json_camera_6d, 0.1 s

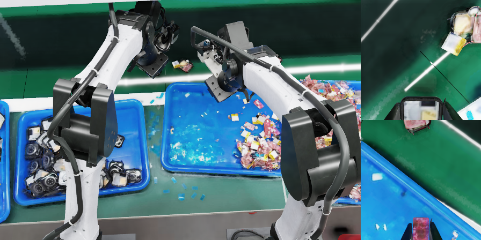R 99 -84 865, -19 11 98, 81 -54 21, 16. L -80 -148 912, 10 19 98, 75 63 -20, 43. Camera 828, -2 -38 -92
{"right": {"position": [0.099, -0.084, 0.865], "rotation": [-0.550, -0.835, -0.015, 0.814, -0.540, 0.214], "gripper": 0.016}, "left": {"position": [-0.080, -0.148, 0.912], "rotation": [0.650, -0.755, 0.083, 0.754, 0.627, -0.197], "gripper": 0.043}}

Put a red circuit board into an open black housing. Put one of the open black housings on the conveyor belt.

{"right": {"position": [0.099, -0.084, 0.865], "rotation": [-0.550, -0.835, -0.016, 0.814, -0.540, 0.215], "gripper": 0.001}, "left": {"position": [-0.075, -0.148, 0.912], "rotation": [0.669, -0.740, 0.067, 0.733, 0.644, -0.219], "gripper": 0.033}}
